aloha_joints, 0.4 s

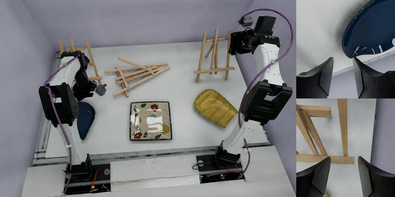R joints -21 112 109 -41 -15 -20, 502 -457 211, 74 0 -67, 7 -99 8, 50. L joints 0 126 108 -88 -3 102, 376 351 66, -26 5 -96, -94 20 27, 37. Camera -95 26 884, 47 -3 -88, -8 -100 -1
[-0.003, 2.191, 1.892, -1.533, -0.049, 1.772, 0.39, -0.364, 1.956, 1.909, -0.718, -0.256, -0.344, 0.52]

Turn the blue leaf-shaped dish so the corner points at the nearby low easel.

[0.002, 2.178, 1.799, -1.467, -0.050, 1.776, 0.38, -0.364, 1.956, 1.908, -0.718, -0.256, -0.344, 0.53]
